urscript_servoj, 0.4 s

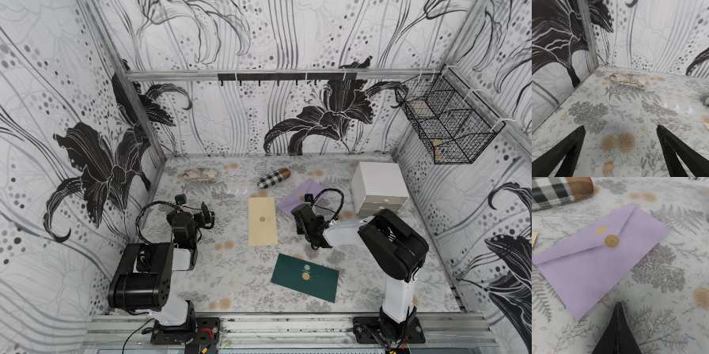R joints 39 110 52 5 30 28, 377 -106 16, 72 -7 -69, -2 -100 8, 0. L joints 1 89 19 51 -10 -7, 380 346 104, 93 20 -30, 22 -98 3, 92. Camera -131 52 892, 64 1 -77, 0 -100 -2
servoj([0.6788, 1.9221, 0.9038, 0.0830, 0.5301, 0.4838]) # right
rq_move(255) # right
servoj([0.0158, 1.5573, 0.3297, 0.8982, -0.1673, -0.1175]) # left
rq_move(0) # left

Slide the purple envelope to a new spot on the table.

servoj([0.6662, 1.8651, 0.9442, 0.1382, 0.5725, 0.4828]) # right
